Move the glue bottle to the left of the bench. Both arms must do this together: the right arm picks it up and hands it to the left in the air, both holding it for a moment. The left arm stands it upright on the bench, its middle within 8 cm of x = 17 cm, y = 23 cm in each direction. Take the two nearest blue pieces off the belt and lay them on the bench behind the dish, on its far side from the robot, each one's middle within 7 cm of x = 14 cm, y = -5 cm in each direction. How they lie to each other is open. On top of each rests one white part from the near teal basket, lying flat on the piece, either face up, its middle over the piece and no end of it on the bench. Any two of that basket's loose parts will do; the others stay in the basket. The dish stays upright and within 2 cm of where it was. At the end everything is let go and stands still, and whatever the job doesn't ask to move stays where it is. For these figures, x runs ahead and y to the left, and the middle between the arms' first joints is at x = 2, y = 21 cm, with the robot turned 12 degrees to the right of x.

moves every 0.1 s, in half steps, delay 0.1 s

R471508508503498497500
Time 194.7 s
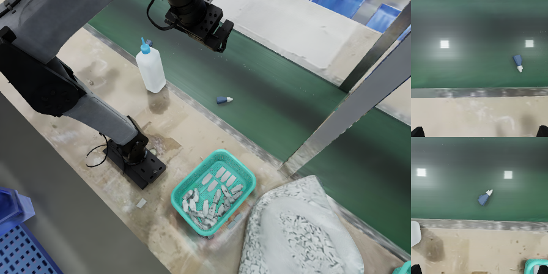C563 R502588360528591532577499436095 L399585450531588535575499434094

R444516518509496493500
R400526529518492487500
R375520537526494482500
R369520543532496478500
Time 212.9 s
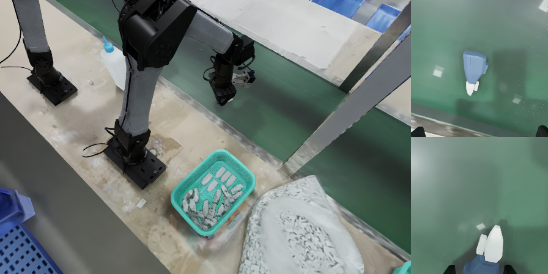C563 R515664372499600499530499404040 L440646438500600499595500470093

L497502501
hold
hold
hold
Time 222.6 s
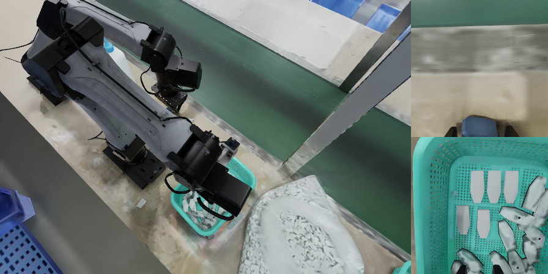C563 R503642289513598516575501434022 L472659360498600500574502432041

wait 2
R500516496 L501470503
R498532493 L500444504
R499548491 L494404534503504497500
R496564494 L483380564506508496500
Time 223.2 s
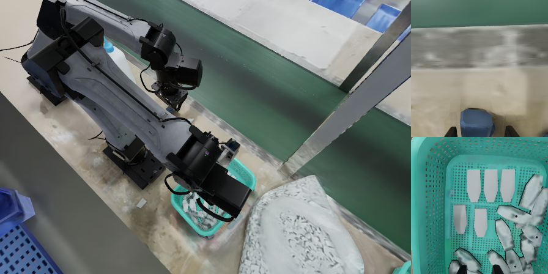C563 R503644288514598515574500433022 L474654360499600500573500432041

R497568497 L467378607511514493500
R501564496 L467372646514518486500
R503554497 L463382668515522482500
R503548497 L460402671517526483500
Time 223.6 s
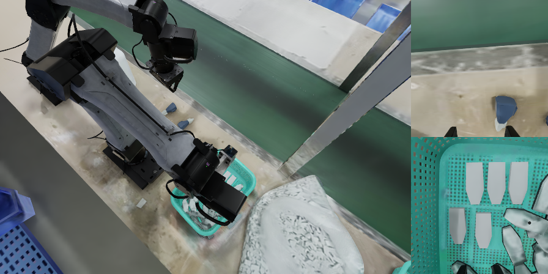C563 R502651288513598516574501433022 L470641374502600503570501429041

R501544498 L462420665517530483500
R500542500 L469428659516532480500
R504534508 L475428647517532478500
R509528516 L479428635515530478500
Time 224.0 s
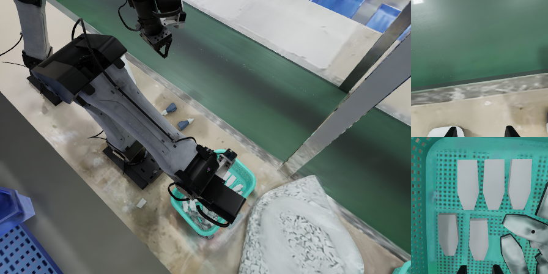C563 R503655288514598515574500433022 L463631401507599509563502423041

R512524524 L484436607514528480500
R515524529 L486446584511524483500
R506524524 L493460548507520486500
R499522515502502505500 L499470521504514489500
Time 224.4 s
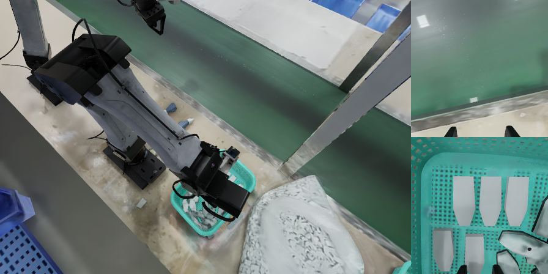C563 R506656290515598515576499434022 L460624420514598513555503417041

R495520509 L500474504503510491500
R493520508 L500474500502506490500
R493520508 L500474500502504490500
R492520510 L500476500502502490500
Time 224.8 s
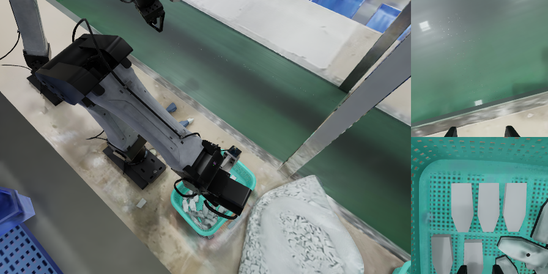C563 R507657290515598515575499434022 L460624420515598513552503415041

R493516508 L502476501502502490500
R496510505 L502484501501500492500
R498504499 L502494501
hold
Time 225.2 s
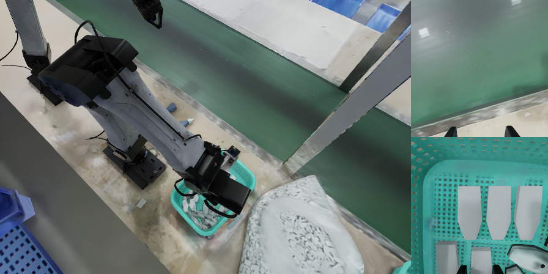C563 R506659291513598516575501434022 L460620420520597514551502414041

L501504503
hold
hold
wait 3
R500500500500500500484
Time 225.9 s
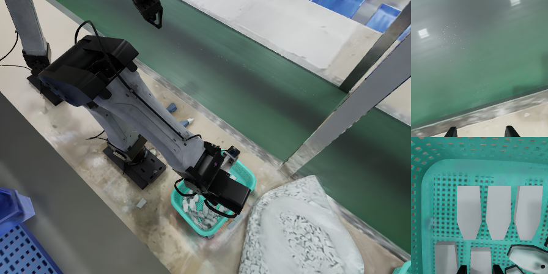C563 R506659291513598516575501434022 L460620420520597514552501414041

R500500500500500500484
R500500500500500500491
R500500500500500500491
R500500500500500500491
R500482500
R500464500
R500426500
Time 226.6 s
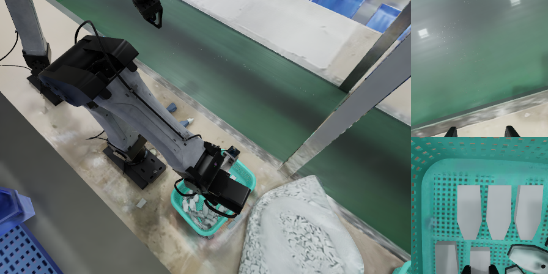C563 R505658292512598516575502434015 L460620420520597514552501414041

R503390497
R494370521500502496490
R472372552500504500490
R441420600504508506490
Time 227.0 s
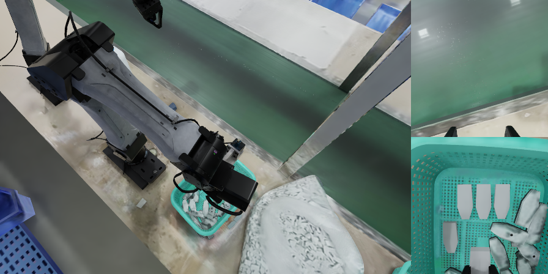C563 R507644291515598514575498434015 L460621420520597514552502414041

R425464626505514508490
R416500635505520508490
R417514631504526508490
R429512623503530503490
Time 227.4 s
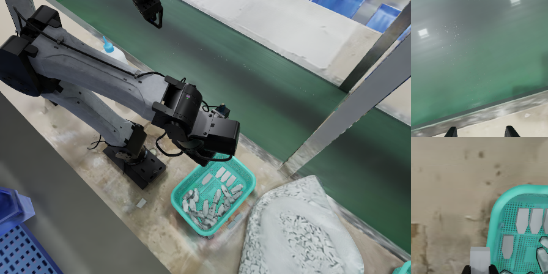C563 R495639315513598515576500435015 L460621420520597514552502414041

R437510617502534501490
R446510604502538501490
R457510593500540500490
R472506571501540498490
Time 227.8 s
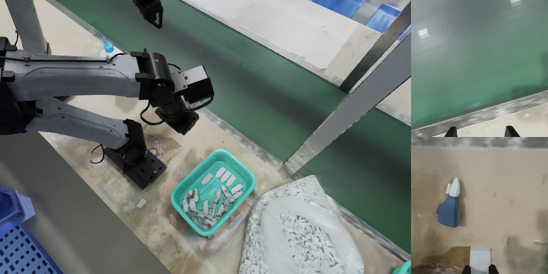C563 R484641333510598514575501434015 L460621420520597514552502414041

R485504556502538494490
R503500531503534493490
R513496516503528493490
R517494506503520491490
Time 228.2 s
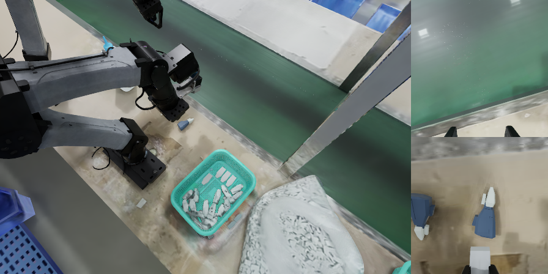C563 R479643341510599511567501426015 L460621420520597514552502414041

R516492504503512491490
R515492506505506491490
R512492507505504493490
R511492506505502493490
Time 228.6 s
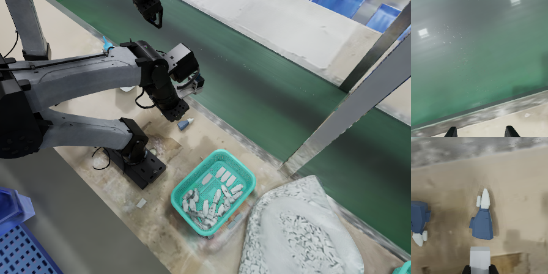C563 R480643342512599511563501422015 L460621420520597514552502414041

R509494503
R506496502
R504498501
hold
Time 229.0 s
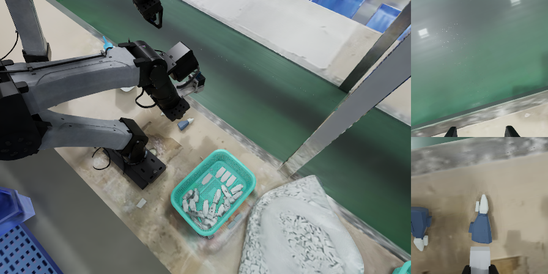C563 R481642342515598512563500422015 L460621420520597514552502414041

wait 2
R503518503
R507536505500502500490
R509552505
R511554506
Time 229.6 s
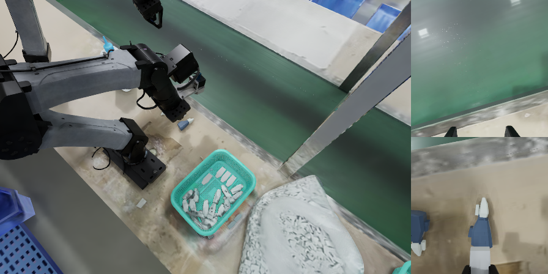C563 R481645342514598512563500422015 L460621420520597514552502414041

R512544509
R512534509
R510526508
R509524505
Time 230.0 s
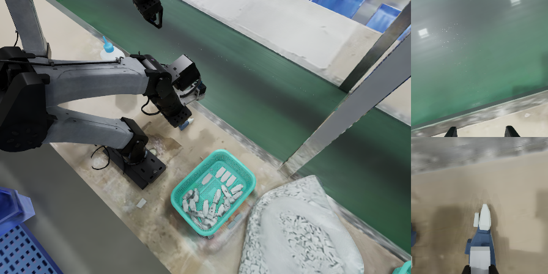C563 R481653343514598512563500422015 L460621420520597514552502414041

R506516502
R504510501
R502504501
R501504498
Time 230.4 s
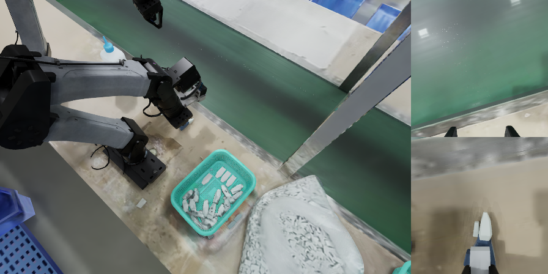C563 R482654343515598513563500422015 L460621420520597514552502414041

R499506497
R499506497
R499506497
R499504497
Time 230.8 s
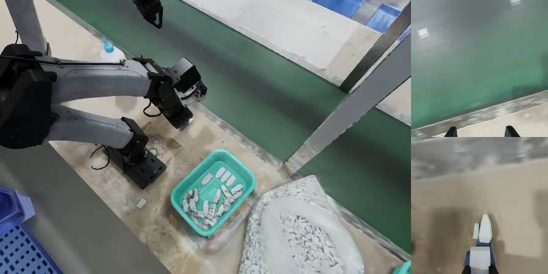C563 R482655343515598513563500422015 L460621420520597514552502414041

hold
hold
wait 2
R498500499499502502514
R498500499499502502513
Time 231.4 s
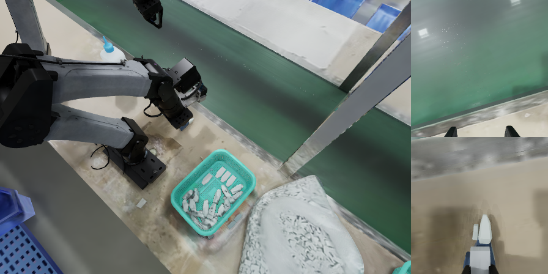C563 R482655343515598512562500422017 L460621420520597514552502414041

R498500499499500502510
hold
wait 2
R500480500
R501464498
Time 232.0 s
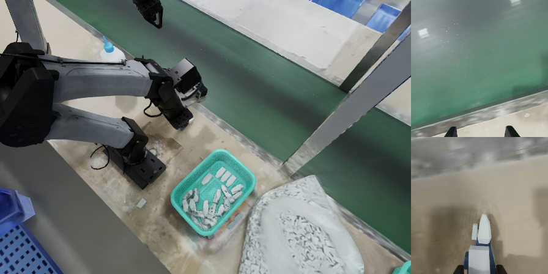C563 R482655343514598512561501421027 L460621420520597514552502414041

R510430480503496499500
R518404464505494498500
R523410426506486502500
R519432398505476508500
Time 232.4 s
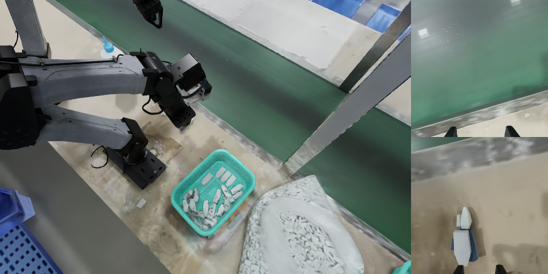C563 R487643337518597513557500418027 L460621420520597514552502414041

R516462378503466514500
R514476382508454514500
R522486391512446509500
R531496394515446506500
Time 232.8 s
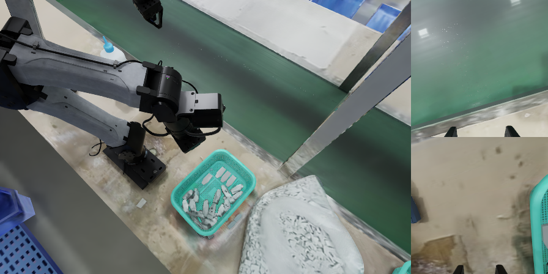C563 R492639315512598513556504417027 L460621420520597514552502414041

R532504409515448501500
R534506419514452497500
R529508440510460495500
R526508452510468495500
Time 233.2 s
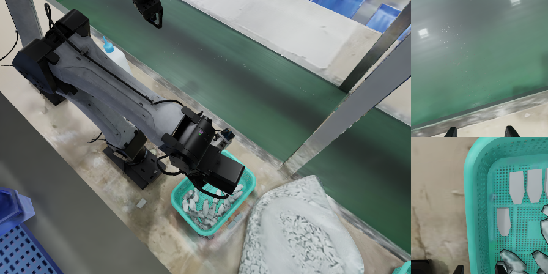C563 R496642297503598520567512427027 L460621420520597514552502414041

R517502477507476494500
R513496494507482494500
R508492507505488493500
R507492509506492496500
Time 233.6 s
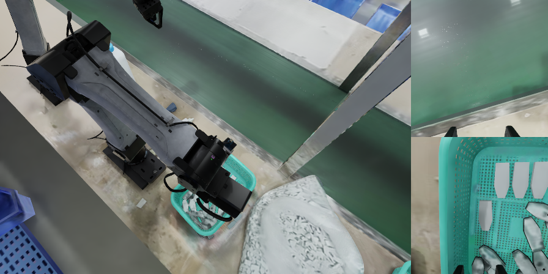C563 R498643292502598522574513434027 L460621420520597514552502414041

R507492509506494496500
R507492509506496496500
R505492508505496498500
R502494507
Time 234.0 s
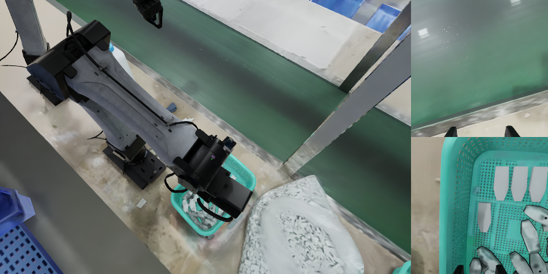C563 R499643292504597522576512436027 L460621420520597514552502414041

R498498506
R496500505
R496502505
R497502501
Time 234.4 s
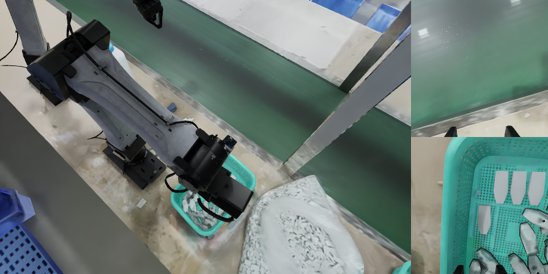C563 R499642292504597524576513437027 L460621420520597514552502414041

hold
hold
hold
hold
